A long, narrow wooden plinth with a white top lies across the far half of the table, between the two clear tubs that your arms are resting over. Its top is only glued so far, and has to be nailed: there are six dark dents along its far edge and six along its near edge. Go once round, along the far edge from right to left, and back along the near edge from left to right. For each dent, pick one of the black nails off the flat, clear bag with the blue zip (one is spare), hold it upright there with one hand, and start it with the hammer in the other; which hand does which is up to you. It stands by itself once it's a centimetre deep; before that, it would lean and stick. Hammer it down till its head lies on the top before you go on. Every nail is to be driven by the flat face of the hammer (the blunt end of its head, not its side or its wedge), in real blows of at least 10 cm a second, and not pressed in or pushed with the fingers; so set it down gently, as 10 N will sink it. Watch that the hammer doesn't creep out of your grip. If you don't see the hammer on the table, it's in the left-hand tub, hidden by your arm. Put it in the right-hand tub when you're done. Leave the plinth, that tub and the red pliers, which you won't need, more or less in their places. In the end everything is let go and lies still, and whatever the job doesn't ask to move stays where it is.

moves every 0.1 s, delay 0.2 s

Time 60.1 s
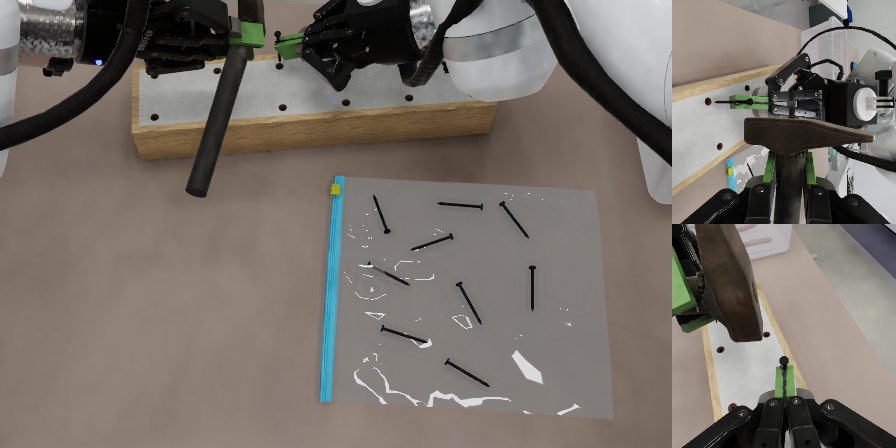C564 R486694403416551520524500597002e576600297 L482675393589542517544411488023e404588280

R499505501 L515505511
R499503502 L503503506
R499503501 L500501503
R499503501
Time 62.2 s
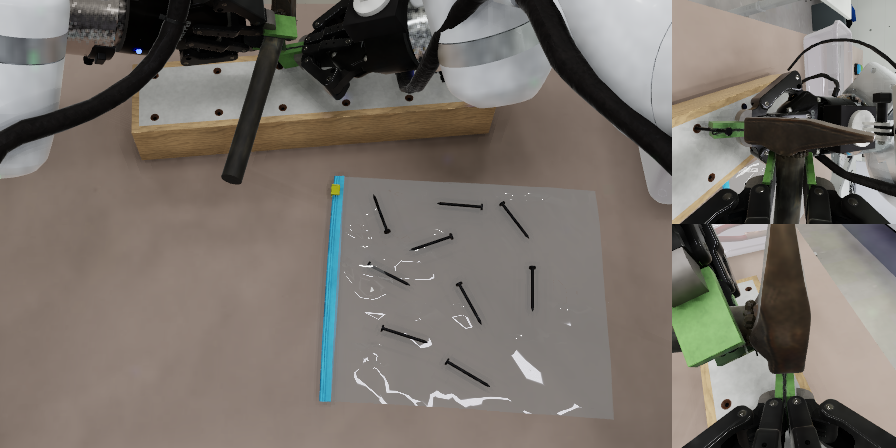C564 R485697403416551520524500597002e575602298 L486683398589542517544411488023e407591286

L514478495
L505492497
L495508500
L498504500
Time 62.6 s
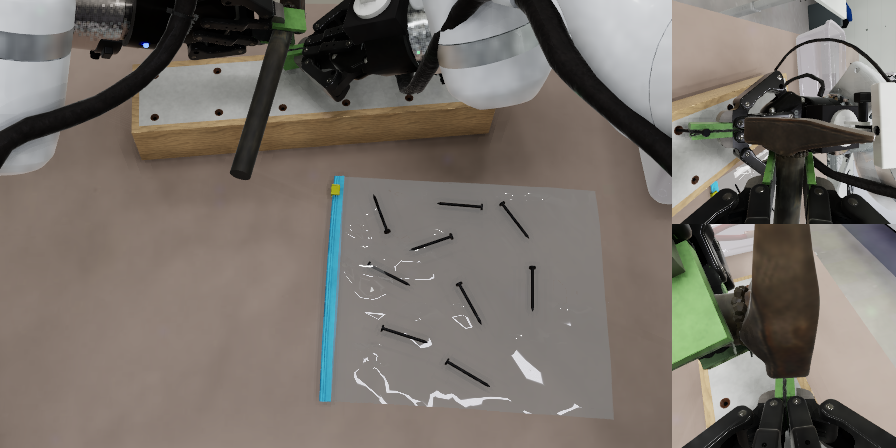C564 R485697403416551520524500597002e575602299 L490677397589542518544411488023e407591285

L501497499
hold
hold
hold
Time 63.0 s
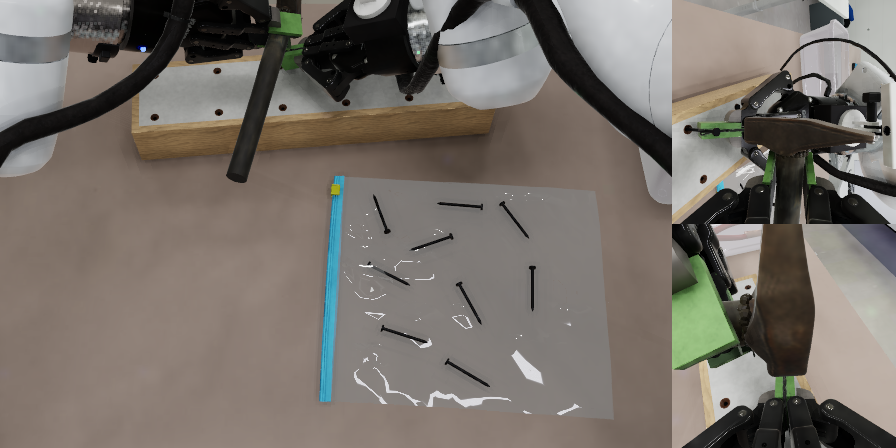C564 R485697403416550520524500597002e575602299 L489678397589542517544411488023e407591285

hold
hold
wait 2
R500499499500500500516 L502497500501500499490
R500498499500500500516 L504495499
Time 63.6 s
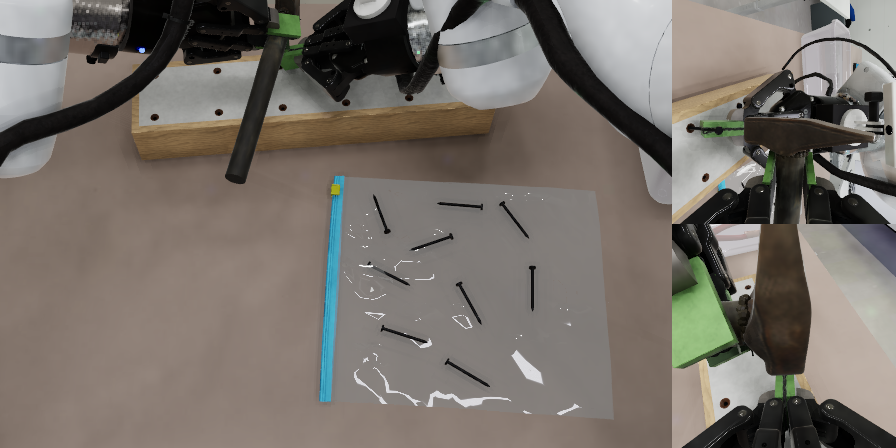C564 R485697403416550520524500597002e575602299 L489678397589542517544411488023e407591285

R500497500500500500514 L504496499
R499494501501500500505 L502499500
R512487498
R524481494
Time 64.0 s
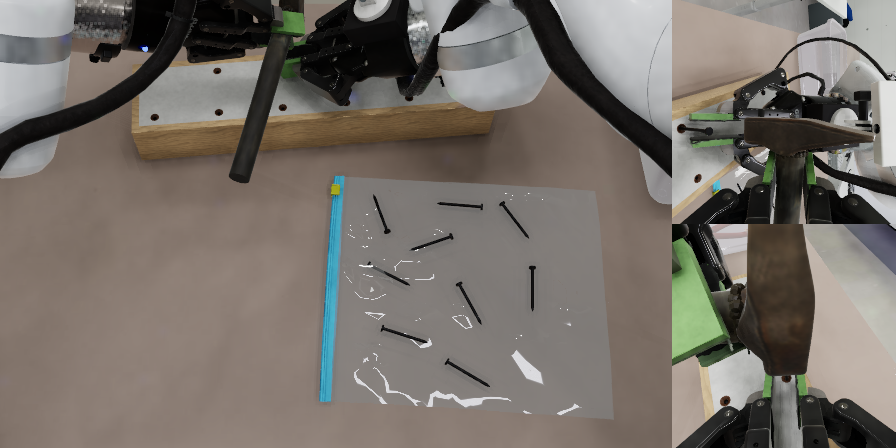C564 R486698403416551520524500597017e576600297 L490677396589541518544411487023e407591285

R533479485504492489500
R532484479509483478500
R520494475511479471500 L491518503
R513501475513479471500 L483536505
